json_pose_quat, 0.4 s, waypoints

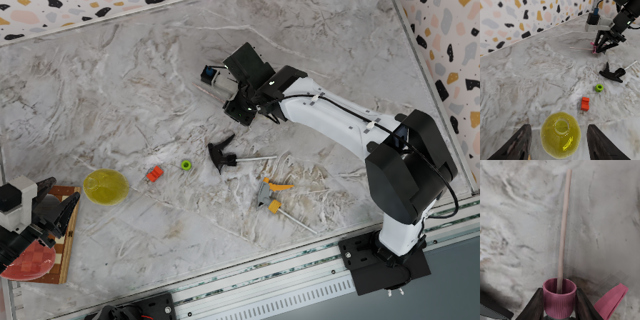R 419 -52 42, 29 34 -89, 74 -67 -2, 30. L 291 311 187, 62 -64 -44, -71 -70 1, 53. Camera 155 0 764, 17 -4 -98, -27 -96 0
{"right": {"position": [0.419, -0.052, 0.042], "rotation": [0.101, -0.889, -0.394, -0.209], "gripper": 0.030}, "left": {"position": [0.291, 0.311, 0.187], "rotation": [0.209, 0.785, -0.325, 0.484], "gripper": 0.053}}

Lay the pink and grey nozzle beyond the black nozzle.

{"right": {"position": [0.424, -0.050, 0.035], "rotation": [0.105, -0.882, -0.398, -0.231], "gripper": 0.023}, "left": {"rotation": [0.209, 0.785, -0.326, 0.484]}}
